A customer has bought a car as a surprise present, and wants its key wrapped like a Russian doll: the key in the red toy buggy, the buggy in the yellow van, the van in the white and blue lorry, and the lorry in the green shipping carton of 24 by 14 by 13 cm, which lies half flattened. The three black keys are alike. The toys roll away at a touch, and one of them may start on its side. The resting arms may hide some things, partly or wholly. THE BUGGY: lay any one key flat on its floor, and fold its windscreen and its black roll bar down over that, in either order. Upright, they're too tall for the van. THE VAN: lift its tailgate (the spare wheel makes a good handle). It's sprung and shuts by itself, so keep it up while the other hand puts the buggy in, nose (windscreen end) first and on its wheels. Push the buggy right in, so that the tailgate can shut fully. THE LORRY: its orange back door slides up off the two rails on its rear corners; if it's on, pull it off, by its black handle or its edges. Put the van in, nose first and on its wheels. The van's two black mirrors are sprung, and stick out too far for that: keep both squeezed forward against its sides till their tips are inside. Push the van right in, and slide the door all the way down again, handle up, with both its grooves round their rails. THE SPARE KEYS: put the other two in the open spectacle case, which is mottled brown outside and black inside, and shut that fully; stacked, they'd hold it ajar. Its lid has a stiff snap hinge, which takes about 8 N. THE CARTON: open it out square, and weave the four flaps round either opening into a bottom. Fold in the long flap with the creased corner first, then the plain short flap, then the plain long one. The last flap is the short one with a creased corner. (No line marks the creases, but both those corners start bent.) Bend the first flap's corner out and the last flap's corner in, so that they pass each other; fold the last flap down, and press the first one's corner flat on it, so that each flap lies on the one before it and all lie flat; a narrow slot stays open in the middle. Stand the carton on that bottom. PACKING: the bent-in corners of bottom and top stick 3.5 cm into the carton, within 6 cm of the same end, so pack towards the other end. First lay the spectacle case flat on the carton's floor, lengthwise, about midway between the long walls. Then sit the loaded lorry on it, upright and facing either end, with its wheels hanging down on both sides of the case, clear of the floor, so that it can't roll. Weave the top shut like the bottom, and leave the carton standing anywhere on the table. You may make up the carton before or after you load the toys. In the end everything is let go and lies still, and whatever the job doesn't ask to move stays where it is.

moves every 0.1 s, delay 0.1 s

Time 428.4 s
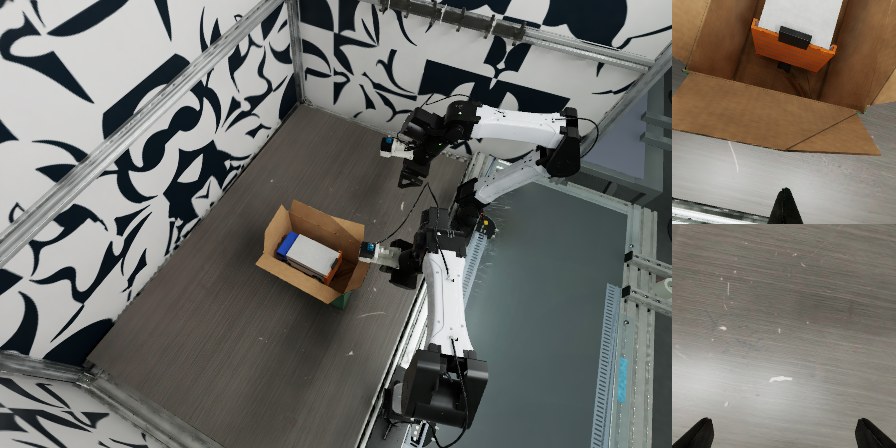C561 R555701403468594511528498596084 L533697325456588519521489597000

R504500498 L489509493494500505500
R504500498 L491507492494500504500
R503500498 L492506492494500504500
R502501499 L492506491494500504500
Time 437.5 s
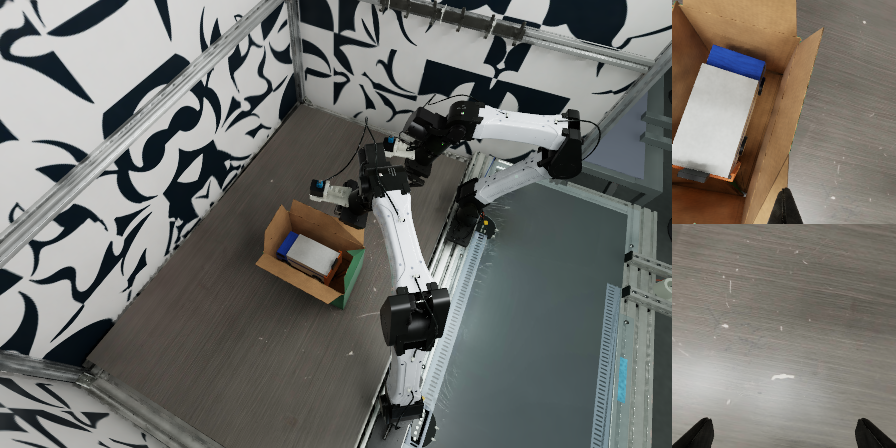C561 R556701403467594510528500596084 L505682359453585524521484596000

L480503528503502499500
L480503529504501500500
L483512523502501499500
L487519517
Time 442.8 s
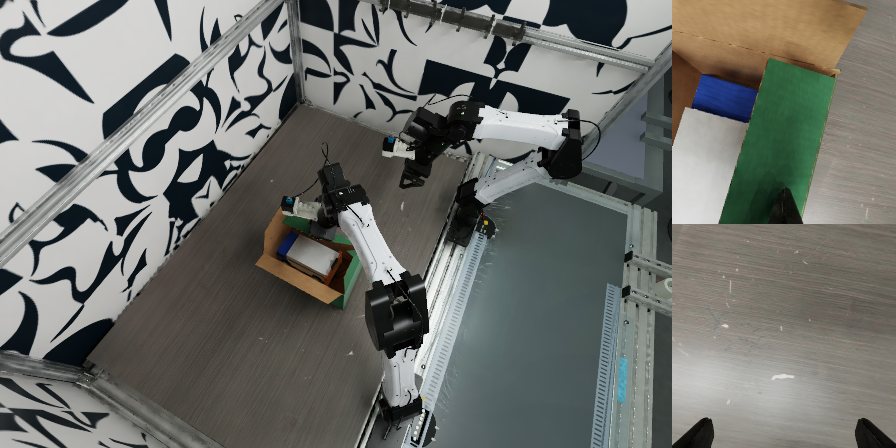C561 R556701403467594510528500596084 L489699358457587524522485596000

L490508486
L493503489
L487480492504504500500
L480460494509508498500
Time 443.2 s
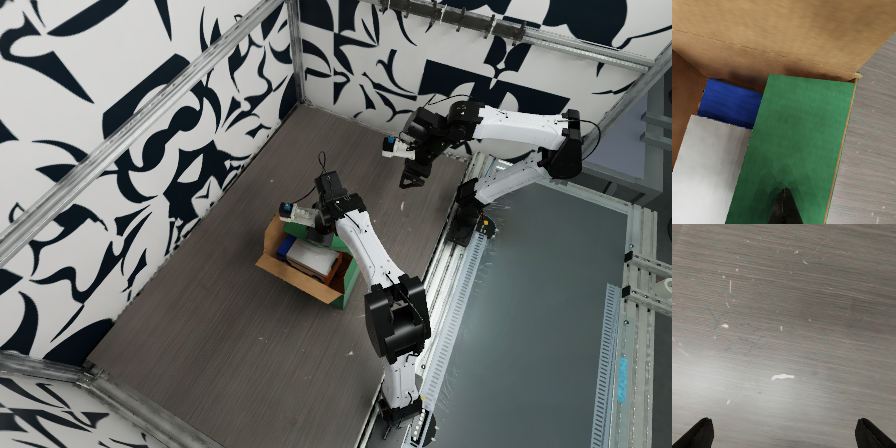C561 R556701403467594510528500596084 L487703356456586525522484596000

L474443496514511497500
L474427503518514497500
L473433510520516498500
L472448511519518498500
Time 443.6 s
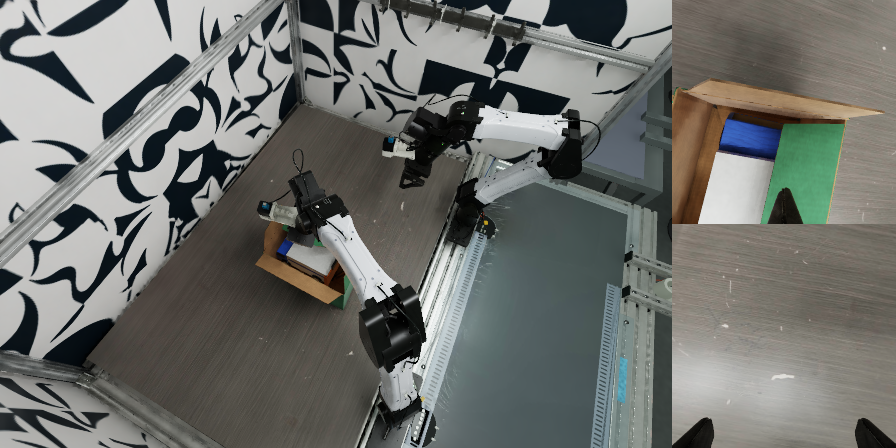C561 R556701403467594510528500596084 L476691354461585536527474593000

L478468508514516498500
L475479510513515498500
L471485516514515498500
L467491519514515498500
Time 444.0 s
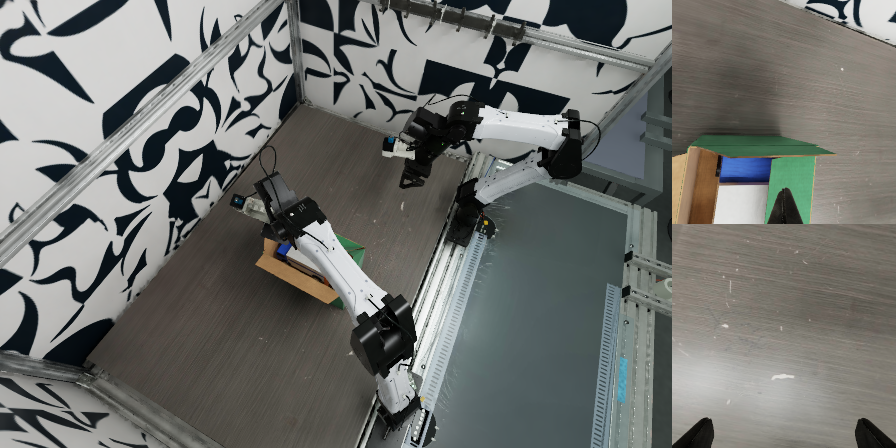C561 R556701403467594510528500596084 L466682354468580550535461585000

L462497517515515498500
L462496518516515499500
L473493517514513501500
L486503515511510502500
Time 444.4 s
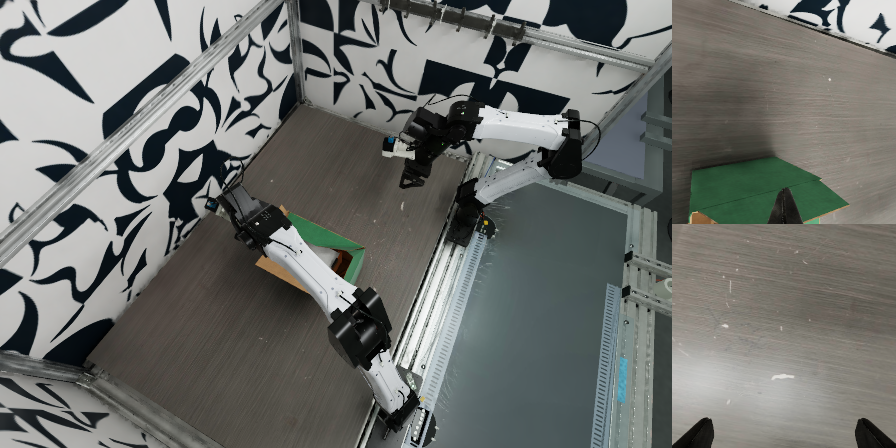C561 R556701403467594510528500596084 L453685356477577560540451578000

L497514513509508503500
L501511512507507503500
L501500509506505504500
L508484511508504506500
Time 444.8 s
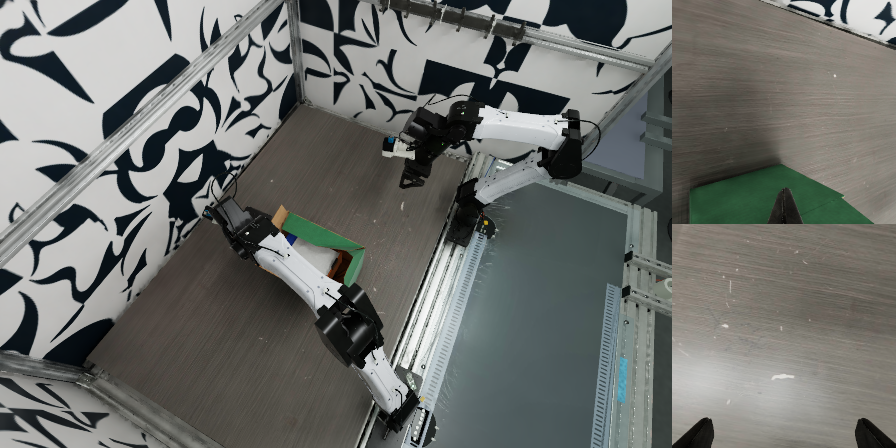C561 R556701403467594510528500596084 L451694357482576563542448575000

L518487509507504505500
L527489505506504504500
L529480506507503505500
L528476505508502506500
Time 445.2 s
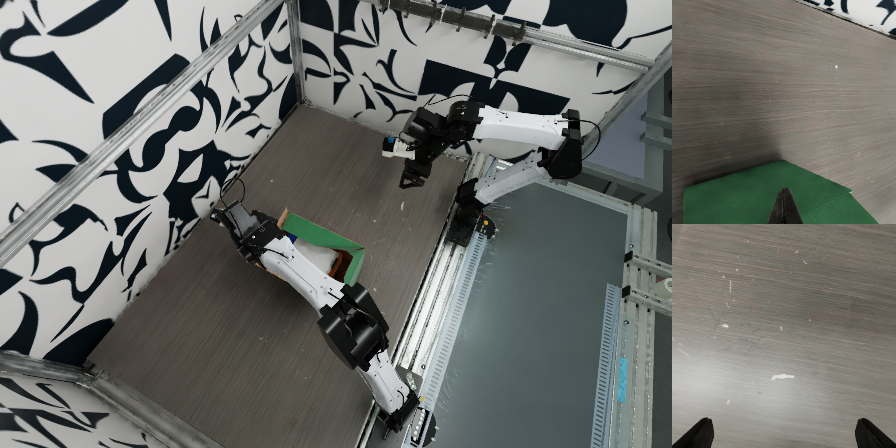C561 R556701403467594510528500596084 L455698357484576563544448573000

L526477504507501506500
L525482501507501505500
L524485499506500504500
L523490497506500504500
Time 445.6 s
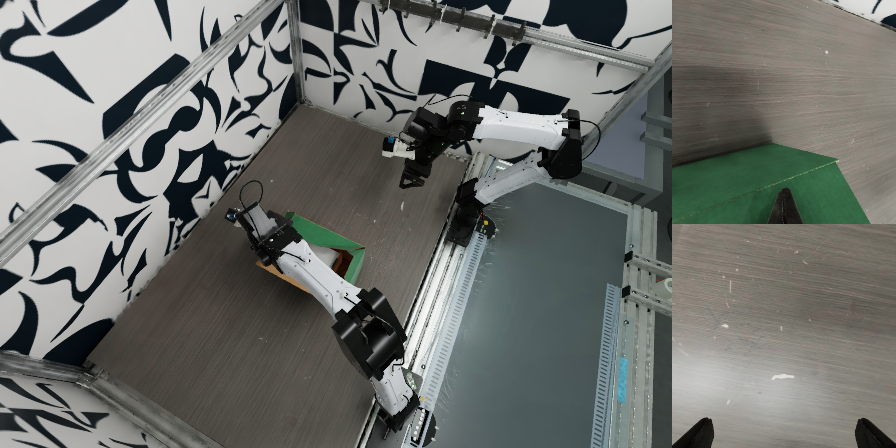C561 R556701403467594510528500596084 L464697356483574565546448572000

L521492498506500504500
L514490501506500504500
L512492502505500503500
L511495501505501502500
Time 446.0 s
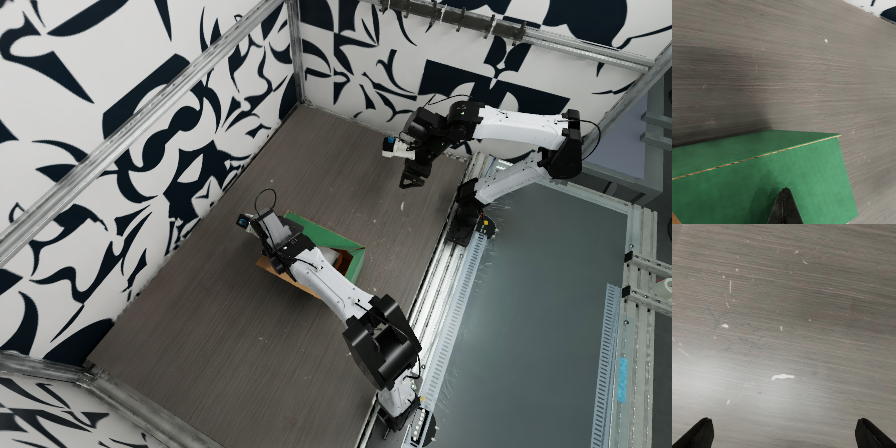C561 R556701403467594510528500596084 L469699354482573566546447572000

L512498500504501502500
L513499500503501501500
L513501500
L513502500
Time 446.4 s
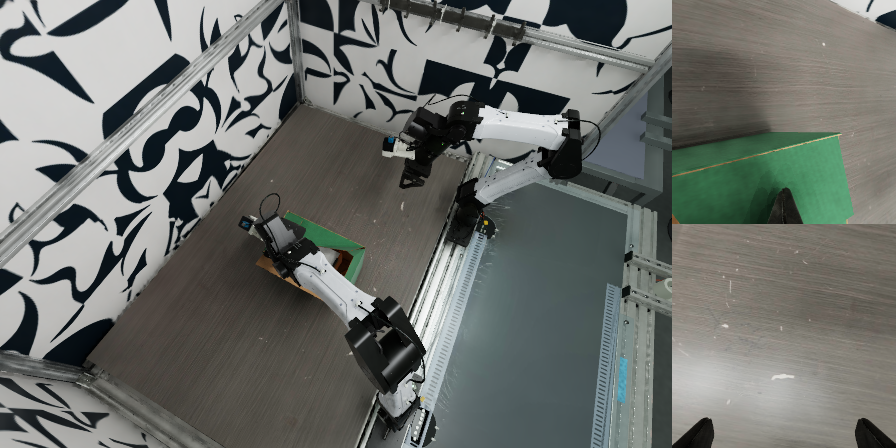C561 R556701403467594510528500596084 L470700354479571567547447571000

L513502499
L513503499
L513503499
L512501500
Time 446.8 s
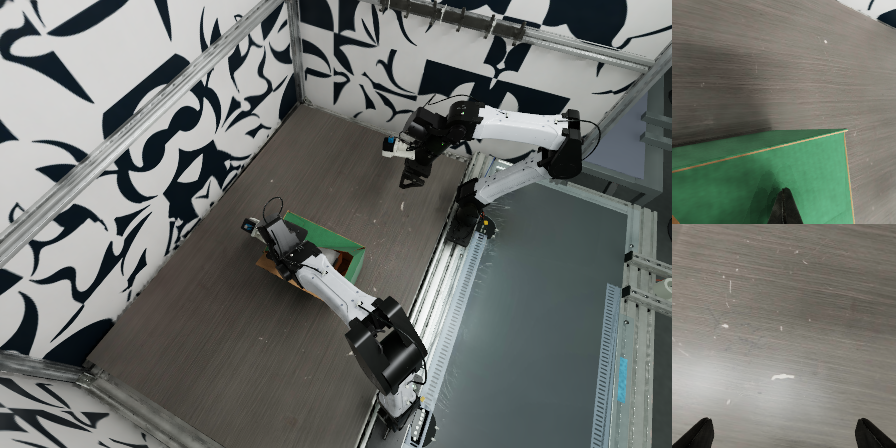C561 R556701403467594510528500596084 L470702354479571568547446570000

L512500500
L511500499
L511500499
L512500500
L512500500
L511500499
L511500499
L511500499
L512500499
L512500499
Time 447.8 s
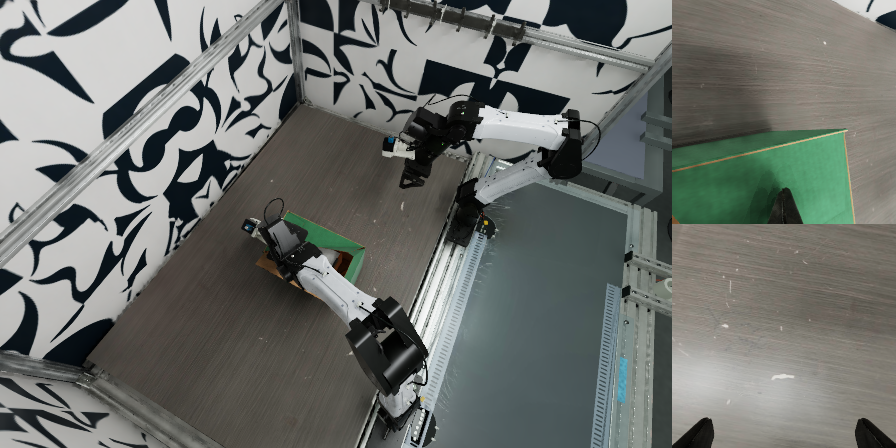C561 R556701403467594510528500596084 L471702354478570568547446570000

L510500500
L508500500
L508500499
L508500499
L507500499
L507500499
L507500499
L507500499
L507500499
L507500499
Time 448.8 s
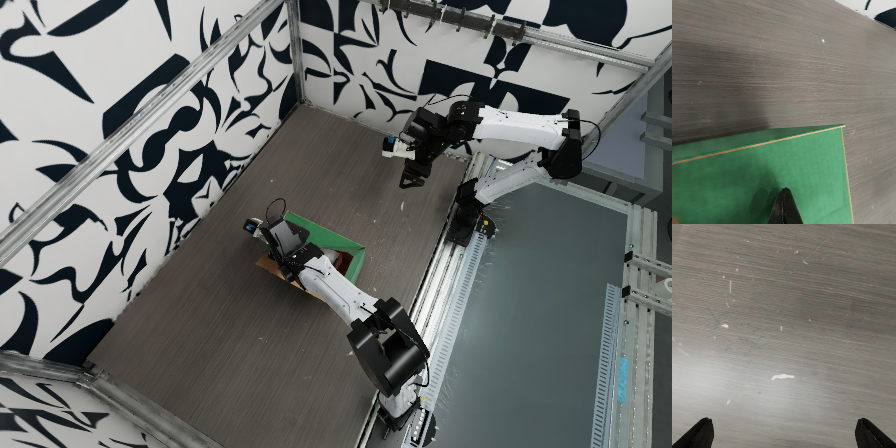C561 R556701403467594510528500596084 L471702354479570568547446570000

L506500500
L504500500
L502500500
hold
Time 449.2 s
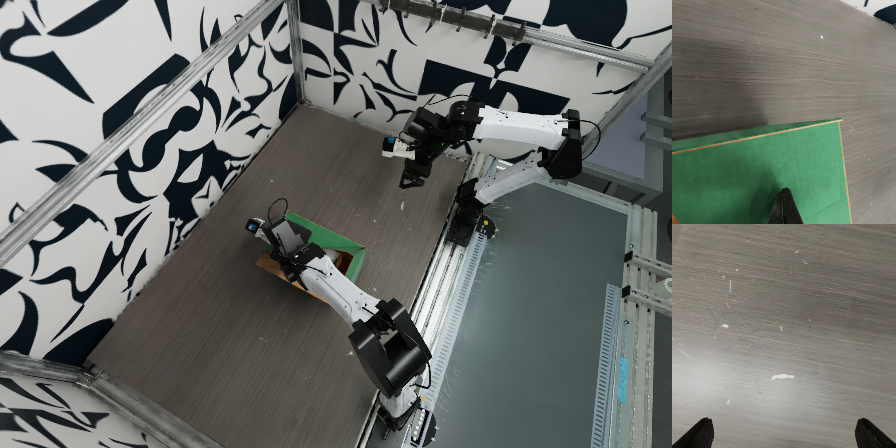C561 R556701403467594510528500596084 L473702354480570568547446570000

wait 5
L500480499500501498500
L499460498500502497500
L498450489501503497500
L495445483503503499500
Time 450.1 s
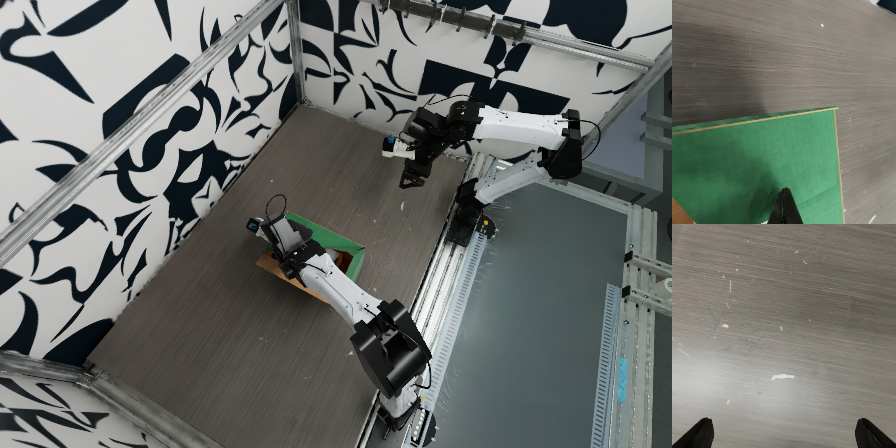C561 R556701403467594510528500596084 L475699353485573567546445570000

L496461468503503500500
L495474458503502500500
L495482461503502502500
L497489460503503502500
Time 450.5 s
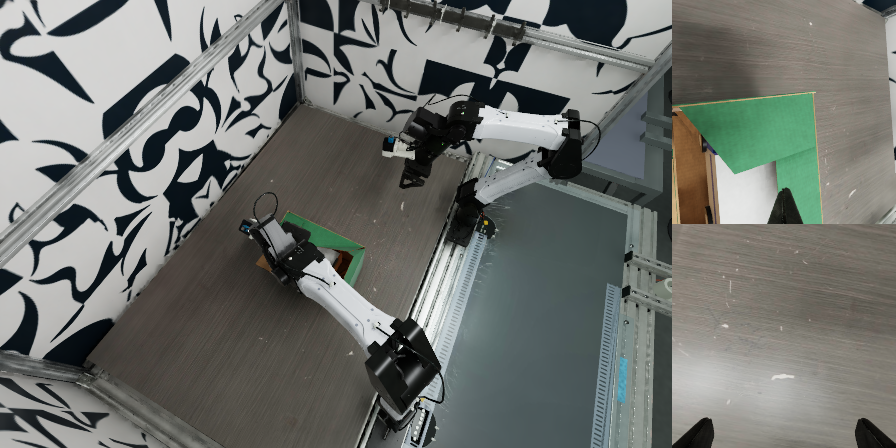C561 R556701403467594510528500596084 L476689344489573568544442569000

L497491462503504502500
L496492463503504502500
L495490462504505503500
L497490461504505503500
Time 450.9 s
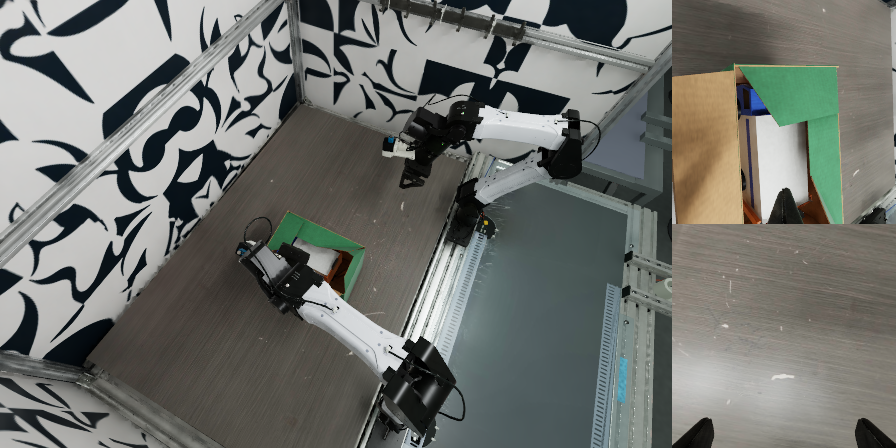C561 R556701403467594510528500596084 L477689330493573568543441568000

L497491463504505503500
L498496464503505503500
L499502465503506503500
L498514476503505504500
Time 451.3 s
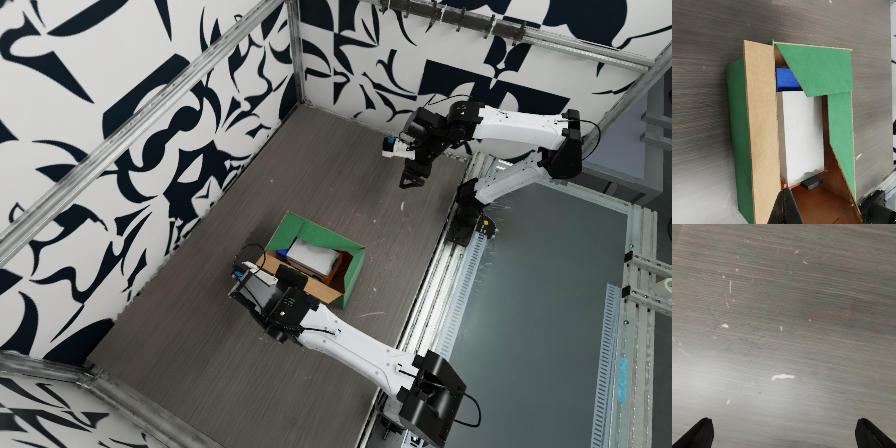C561 R556701403467594510528500596084 L477689317496573569543439567000

L496519488503504505500
L494518499503504506500
L488506503504503508500
L485502505505502509500
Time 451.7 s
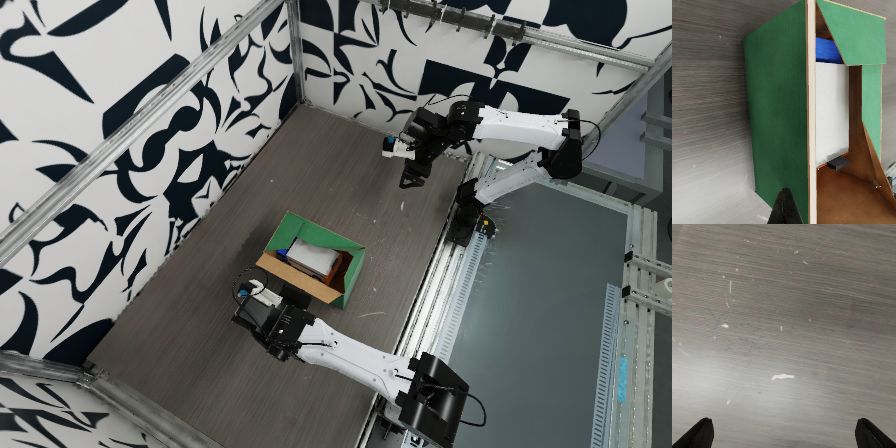C561 R556701403467594510528500596084 L480697312501574568542438566000

L485504505505501508500
L487507504504501507500
L486506503503500507500
L485502504503500507500
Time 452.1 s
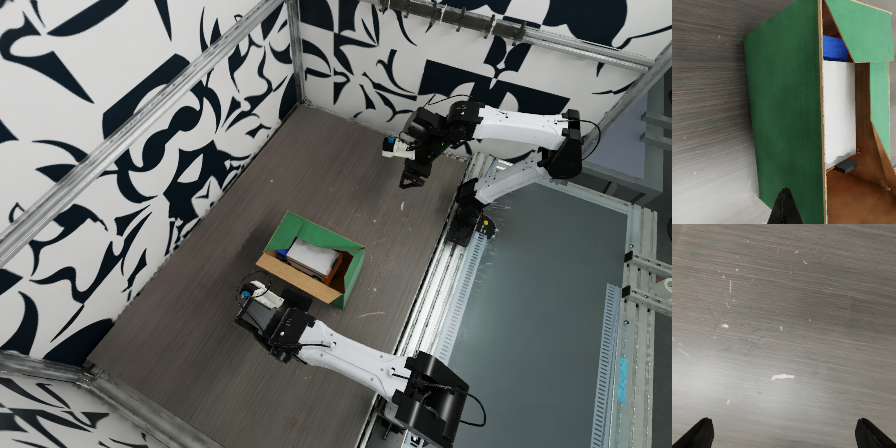C561 R556701403467594510528500596084 L481700312501573569544438565000

L485502504503500507500
L485503503503500506500
L486505503503500506500
L486505503502500505500
